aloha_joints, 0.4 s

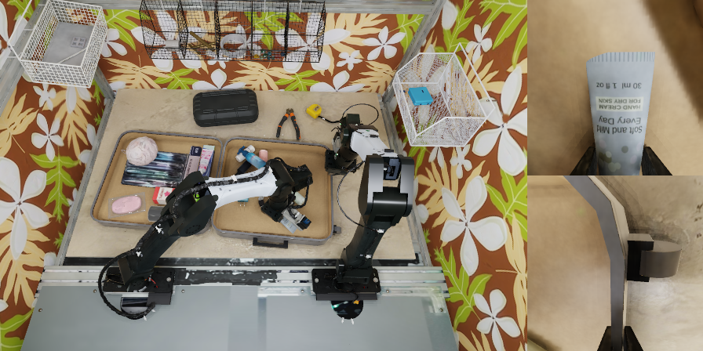R joints -3 107 73 -52 -9 3, 354 -294 52, 7 15 -99, -8 -98 -15, 9. L joints -62 135 111 -63 5 67, 207 -111 23, -6 -7 -100, -78 62 0, 35. Camera -150 -43 958, 47 -2 -88, 0 -100 2
[-1.077, 2.360, 1.934, -1.099, 0.084, 1.163, 0.38, -0.050, 1.869, 1.281, -0.904, -0.160, 0.052, 0.10]

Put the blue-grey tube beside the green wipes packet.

[-1.077, 2.360, 1.935, -1.100, 0.084, 1.163, 0.28, -0.050, 1.869, 1.281, -0.904, -0.160, 0.052, 0.05]
